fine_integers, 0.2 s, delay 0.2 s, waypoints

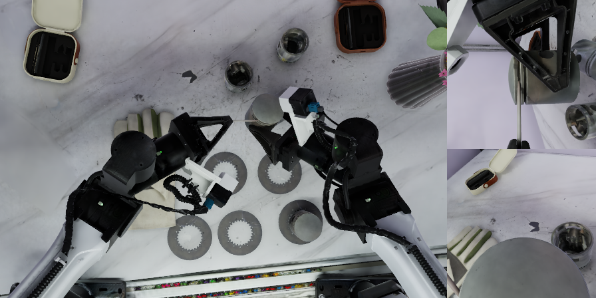R 362 -80 158, 52 73 -43, 68 -67 -31, 57. L 349 -2 209, 48 -82 -31, -27 20 -94, 2. Camera 274 12 865, 5 -2 -100, -1 -100 2
36246,-7992,15765,-21228,-6562,-11110,5736,34862,-234,20942,-7656,22412,-16843,206

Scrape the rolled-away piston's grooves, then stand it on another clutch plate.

35862,-8091,16308,-22100,-5363,-11712,1748,35315,473,21307,-8603,21141,-15955,0
